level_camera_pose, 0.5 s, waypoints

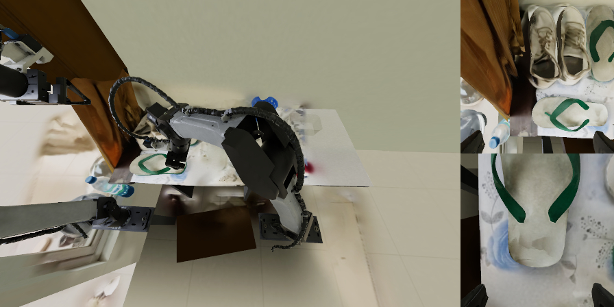R -224 466 245, -37 93 0, 3 1 100, 92. L -458 230 304, 1 87 49, 100 0 -2, 93. Camera 553, -2 87 49, 100 3 0
R444616311463593500503501600092 L386557326501587549600500498093

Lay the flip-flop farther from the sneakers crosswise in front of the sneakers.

R444611311460592501503501600093
